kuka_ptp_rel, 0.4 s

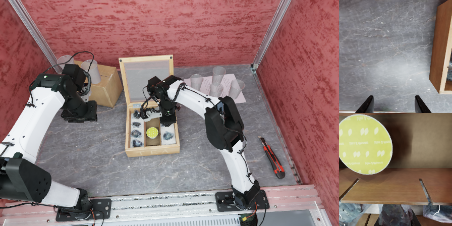R joints 39 127 109 -72 -3 -53, 332 -29 67, -3 5 -100, 100 3 -3, 24. L joints -8 87 87 -81 -1 -9, 286 269 197, 15 1 -99, 2 -100 -1, 47. Camera -114 -22 821, 55 -2 -83, -5 -100 -1

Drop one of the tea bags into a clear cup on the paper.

R: PTP_REL {A1 -6.22, A2 -7.23, A3 -4.19, A4 1.49, A5 -1.71, A6 1.98}
R: GRIP(0.0)
L: PTP_REL {A1 -0.49, A2 0.35, A3 -0.12, A4 0.51, A5 0.32, A6 1.82}
L: GRIP(48.2)
